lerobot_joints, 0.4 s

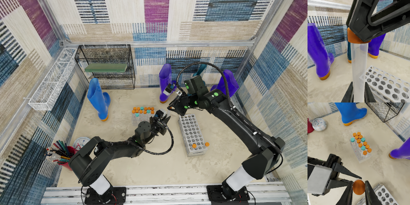R joints 32 93 99 -53 -19 -20, 338 -26 289, 36 62 -70, 86 -50 0, 20. L joints -44 92 37 54 1 1, 334 -17 202, 71 -71 -4, -71 -71 0, 14. Camera -114 60 889, 62 0 -78, -2 -100 -1
{"right_j1.pos": 32.5, "right_j2.pos": 93.2, "right_j3.pos": 99.2, "right_j4.pos": -52.8, "right_j5.pos": -18.9, "right_j6.pos": -20.0, "right_grip.pos": 21, "left_j1.pos": -44.1, "left_j2.pos": 92.4, "left_j3.pos": 37.3, "left_j4.pos": 53.9, "left_j5.pos": 1.3, "left_j6.pos": 0.6, "left_grip.pos": 15}

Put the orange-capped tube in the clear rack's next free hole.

{"right_j1.pos": 32.5, "right_j2.pos": 93.2, "right_j3.pos": 99.2, "right_j4.pos": -52.8, "right_j5.pos": -18.9, "right_j6.pos": -20.0, "right_grip.pos": 17, "left_j1.pos": -44.1, "left_j2.pos": 92.4, "left_j3.pos": 37.3, "left_j4.pos": 53.9, "left_j5.pos": 1.3, "left_j6.pos": 0.6, "left_grip.pos": 8}
